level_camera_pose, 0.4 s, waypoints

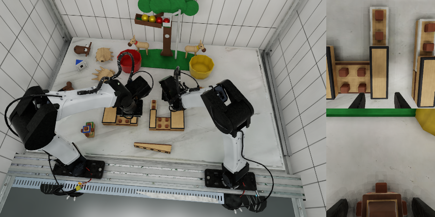R 67 827 549, 7 70 71, 100 -1 -9, 78. L -126 767 400, 1 97 26, 100 -1 -3, 37. Camera 847, 1 88 48, 100 -1 0
R517707387507570571600499491078 L468692350501597526600499497037

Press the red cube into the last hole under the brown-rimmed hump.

R517707387506571571600500491078 L468692350501597526600499497036
